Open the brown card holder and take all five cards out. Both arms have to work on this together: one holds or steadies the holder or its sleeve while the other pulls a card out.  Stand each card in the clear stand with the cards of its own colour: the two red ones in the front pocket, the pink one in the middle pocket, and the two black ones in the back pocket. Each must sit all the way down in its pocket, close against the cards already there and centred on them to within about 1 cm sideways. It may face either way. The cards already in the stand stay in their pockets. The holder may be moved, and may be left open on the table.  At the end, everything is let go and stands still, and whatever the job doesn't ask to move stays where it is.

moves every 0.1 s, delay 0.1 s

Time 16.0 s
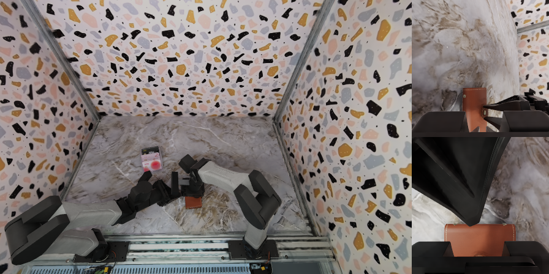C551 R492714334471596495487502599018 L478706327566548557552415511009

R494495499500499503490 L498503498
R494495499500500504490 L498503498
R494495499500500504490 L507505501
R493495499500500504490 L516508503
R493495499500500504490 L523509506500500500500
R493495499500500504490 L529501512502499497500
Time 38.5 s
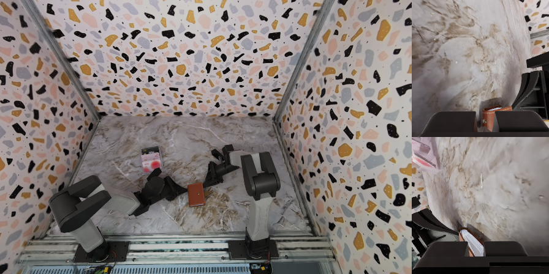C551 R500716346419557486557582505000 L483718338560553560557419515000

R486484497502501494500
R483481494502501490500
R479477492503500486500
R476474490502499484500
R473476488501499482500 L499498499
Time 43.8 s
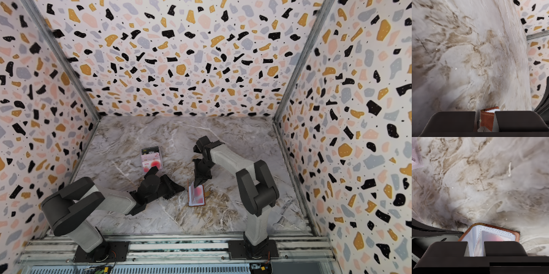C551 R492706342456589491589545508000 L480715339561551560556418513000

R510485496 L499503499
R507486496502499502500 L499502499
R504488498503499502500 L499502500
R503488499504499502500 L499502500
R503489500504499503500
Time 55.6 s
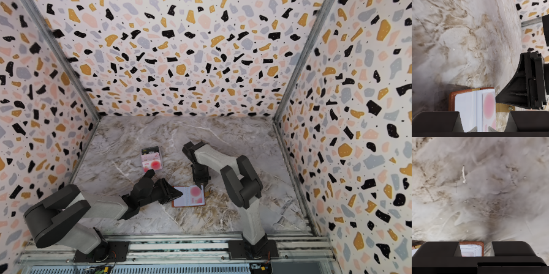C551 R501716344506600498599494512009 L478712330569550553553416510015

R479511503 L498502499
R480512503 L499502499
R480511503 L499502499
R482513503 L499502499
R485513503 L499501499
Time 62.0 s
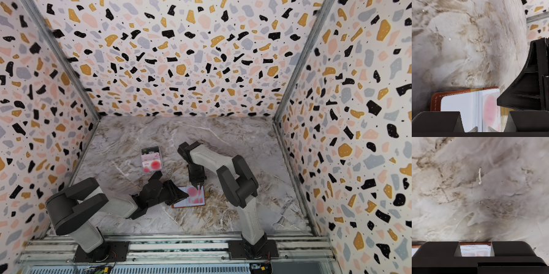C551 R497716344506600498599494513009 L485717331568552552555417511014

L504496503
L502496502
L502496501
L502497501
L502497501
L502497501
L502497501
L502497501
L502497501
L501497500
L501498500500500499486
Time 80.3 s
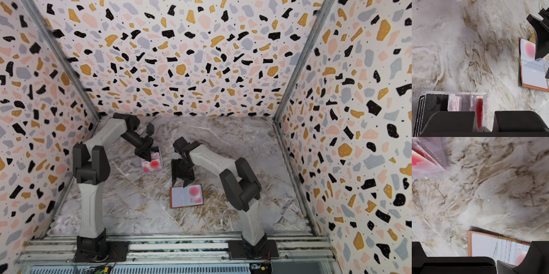C551 R471707342461592495591540513051 L431706372563576485528459413000

R497493494498502496500 L500506498
R498494494498502496500 L500503499
R497494495498501496500
R496493497499501497500
R496493498499501497500
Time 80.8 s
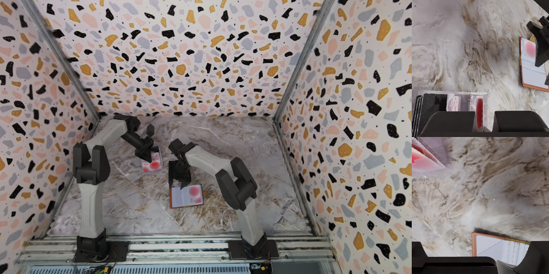C551 R468709341463593494592538512051 L431708371564576484528459413000

R496493497499501497500
R498492497
R500491498
R502490499
R503490499
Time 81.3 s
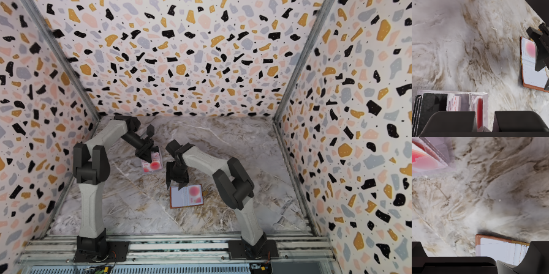C551 R466710341463593493592537511051 L431708371564576484528458414000

R503490499
R503490499
R503490499
R503490499
R503490499
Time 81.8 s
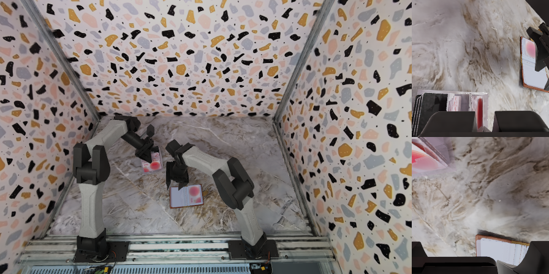C551 R466710341463593493592537511051 L431708371564576485529458414000

R504491498
R505495496
R506497495
R505497495
R504497496
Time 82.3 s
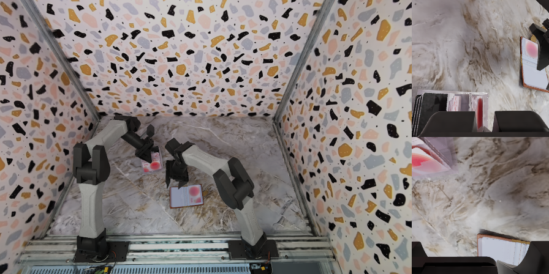C551 R466708341464593494592536511051 L431708371564576485529458414000

R503497497
R503497497
R503497497
R503497497
R503497497
R503497497
R502497497
R501497498
R501497499
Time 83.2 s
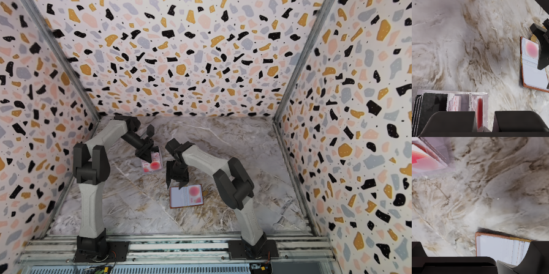C551 R467708341465593493593535510051 L431708371564576485529458414000

R500497500
R500497500
R500497500
R500497500 L500499500500500500514
R500497500 L500499499500500500508
R500497500 L500499499500500500507
R500497500
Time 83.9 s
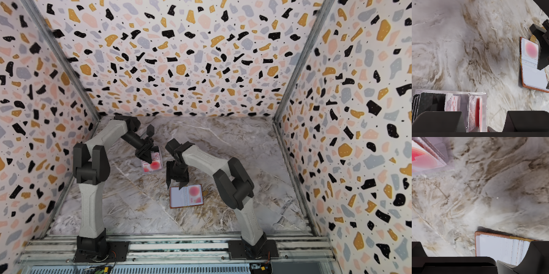C551 R467708340466594493593535510051 L431708371564575484529458414001

R500497500 L500492500501500501507
R500497500 L500485501
R500497500 L500473501503500501500
R500497500 L500462502506500502500
R515496502502500495491 L501458498506497501500
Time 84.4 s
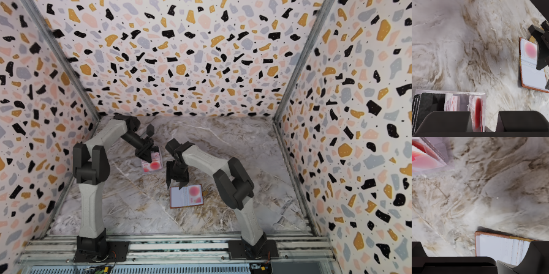C551 R467708340466594493593535510051 L431706371564575485529459414005

R530494505503499488491 L502459492504493500500
R530494505502499489500 L502471491501494500500
R537490507503498487490 L505485484495489498506
R543490510504498485488 L509496480492485495506
R538490509504498487500 L509501483492486495500
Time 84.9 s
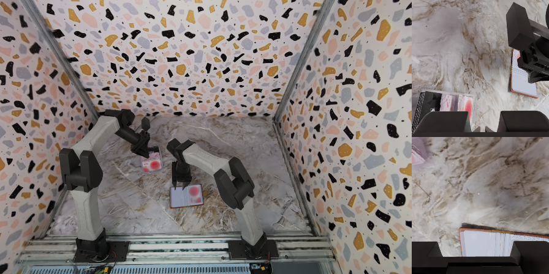C551 R475708340478597493597523511031 L431694368565576494536462414008

R541489509505497485490 L512495488494484492500
R544488509505496484487 L515490492497482491500
R537489509504496487500 L513491493497485491500
R537493509504497487494 L515490492496483491507
R537498509504497487490 L516490492496480489507
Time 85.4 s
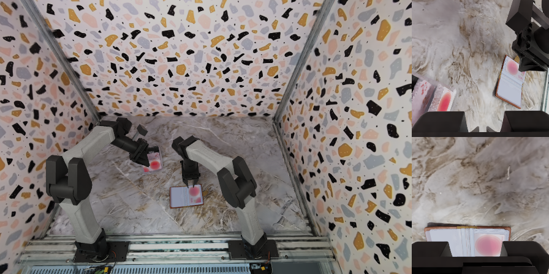C551 R488707342497600495599504513016 L435694358570572499549452427011

R532504508503497490500 L519494485493478488508
R527510506502498494500 L520493485492476488500
R522518503501498497500 L523494490493476487505
R517523503 L525496490494476487500
R509517506503498501500 L528500489493476487500
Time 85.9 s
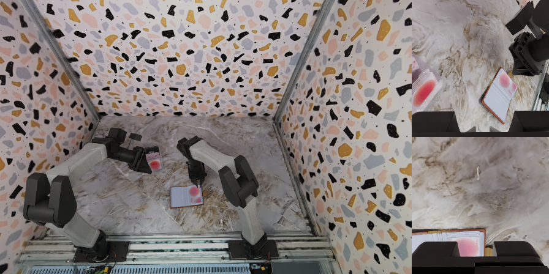C551 R498709343508600495599492514011 L440694347575565514561440448020

R503509509504498503500 L530501490493476487500
R500504509504498503500 L530504493493475487500
R501502508503498503500 L529507495494474489500
R502502506503499502500 L529509497494473489496
R502502505502499502500 L529510498494472489500
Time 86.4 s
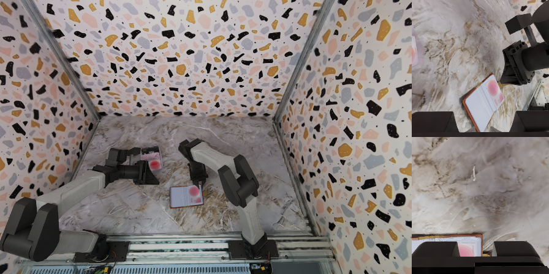C551 R499712344508600496599492515011 L451698335577557527563427474020

R502502505502499502500 L529511500494471489500
R502502505502499502500 L528511501494470489500
R502502505502499502500 L528510504494470489500
R502502505502499502500 L526508508495471489500
R502501504 L519501514498477491500
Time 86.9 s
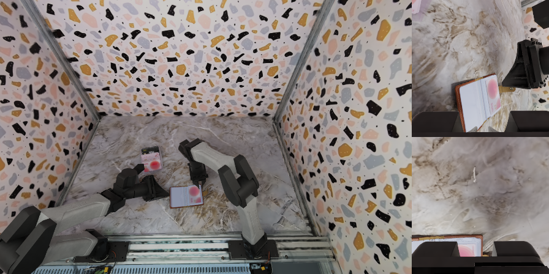C551 R499712344508600497599493515011 L464707326573555541560420500015

R502500503 L516502518500482493500
R500500501 L514506517500487496500
L514512511499491498500
L509511507499494499500
L507510506499495500500
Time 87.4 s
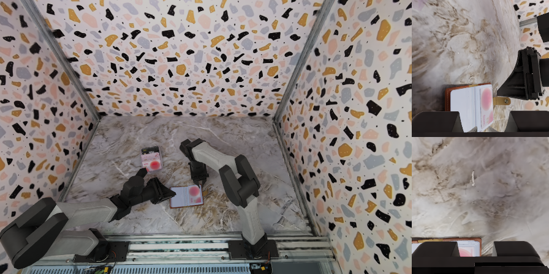C551 R499713345507600498599493515011 L471708328570550551553416509015

L507509506500496500500
L509512504499497501500
L509513504499497501500
L509512504499497501500
L509510505
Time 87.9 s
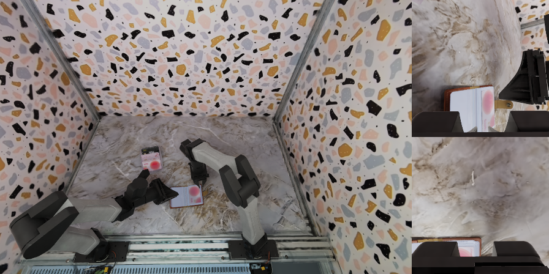C551 R499713345507600498599494515011 L473710329569550553553416511015

L508508505
L506505505
L505504505
L504503505
L504504504
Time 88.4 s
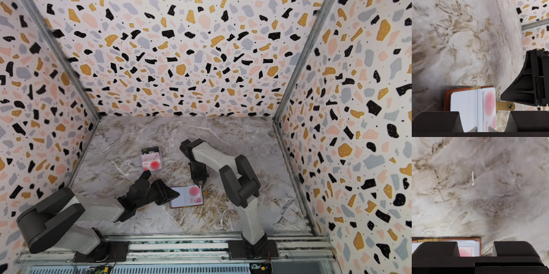C551 R499713345507600498599494515011 L475711330568549554552416511015

L504505503
L504505503
L504505503
L504505503
L504505503
L504505503
L504505503
L504505503
L504504503
L504499504
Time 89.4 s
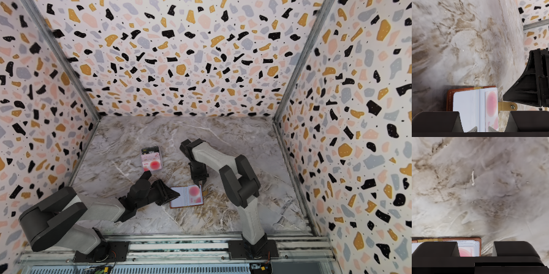C551 R499713345507600498599494515011 L475713329567551554553416512015

L503496505
L503495505
L503495504
L503495504
L503495504
L503495504
L503495504
L503496503
L502498502
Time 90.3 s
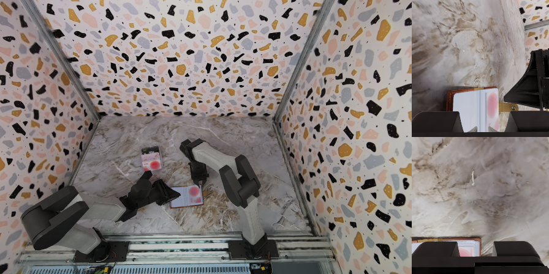C551 R499713345507600498599494515011 L475713330567551554553416512015

hold
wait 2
R500502500
R500507500
R500511500
R499513501
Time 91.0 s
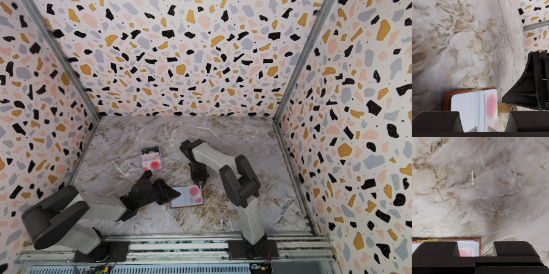C551 R500714345507600498599493515011 L476713330567550555553416512015

R498514502
R497516503
R498515502
R499513501
R499512501
